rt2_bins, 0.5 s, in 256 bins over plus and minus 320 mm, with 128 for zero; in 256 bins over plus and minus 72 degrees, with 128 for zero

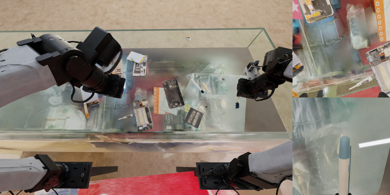R 318 -430 16, 18 -5 -98, -26 -97 0, 8. L 275 116 143, 30 -6 -95, -21 -98 0, 77. Camera 31 -18 559, 45 2 -89, 0 -100 -2

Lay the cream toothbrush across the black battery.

0 128 128 145 128 128 128 253 128 128 128 128 128 128 46
